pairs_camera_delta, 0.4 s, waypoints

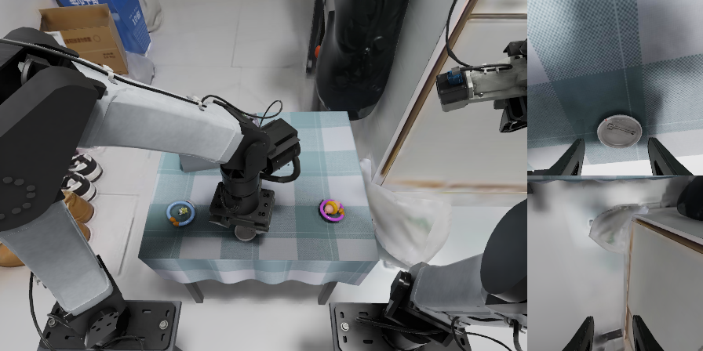R 338 -84 439, 16 33 93, 4 -94 33, 36. L -37 96 608, -1 60 80, 98 17 -11, 58. Camera 571, 0 -60 -80

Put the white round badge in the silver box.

R: position x=+0 y=+0 z=+0 grip=-1 | L: position x=+2 y=+9 z=+10 rotation rx=-0.3 ry=+0.3 rz=-0.3 grip=+1
